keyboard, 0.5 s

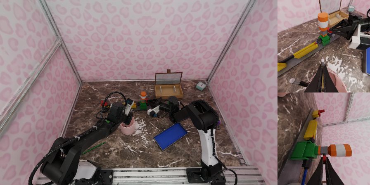R 63 788 562, -88 10 45, 0 -98 21, 8. L -60 751 450, 44 61 66, 83 0 -55, 5. Camera 883, -1 77 63, 100 1 0

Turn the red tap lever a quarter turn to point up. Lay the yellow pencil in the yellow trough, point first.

R> d2 r6 w2 k15 e1 l1 x8 L> x5
